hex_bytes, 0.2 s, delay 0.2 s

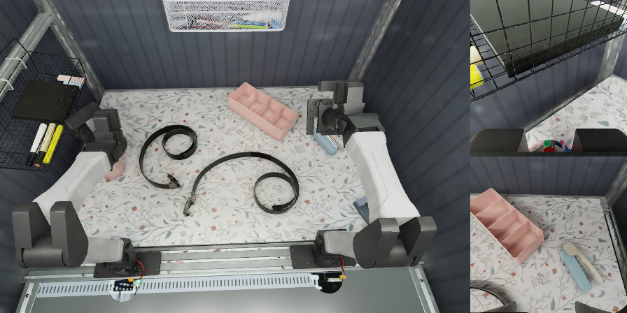R 266 639 506, -2 67 74, 100 -1 4, 73. L -466 691 487, -80 34 50, 55 8 83, 12. Camera 860, 0 85 53, 100 0 0

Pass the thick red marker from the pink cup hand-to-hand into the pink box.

8008008008008008000519AD8067238048457FBFFF
